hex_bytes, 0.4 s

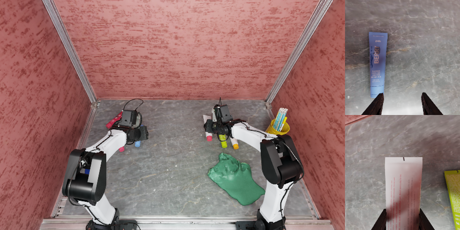R 201 808 582, -25 79 56, 95 30 0, 36. L -152 799 527, 22 82 52, 96 -26 1, 50. Camera 898, 0 77 64, 100 -1 0

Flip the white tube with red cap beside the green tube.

7D888785B708803758FFF7EA7728618FE80689F777
